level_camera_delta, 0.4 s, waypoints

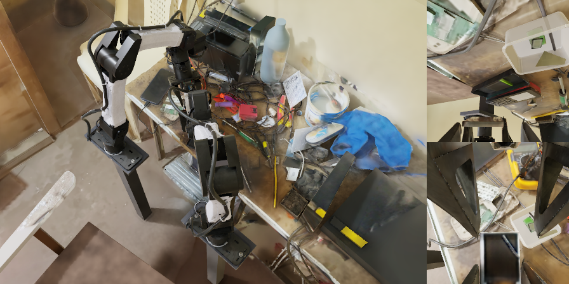R -65 1128 752, -22 69 69, 95 1 30, 35. L -73 1117 797, 18 85 -50, 95 -2 31, 48. Camera 1211, 1 87 50, 100 -1 0

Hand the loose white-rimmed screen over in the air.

R500497501503502500496 L499498500498500500510
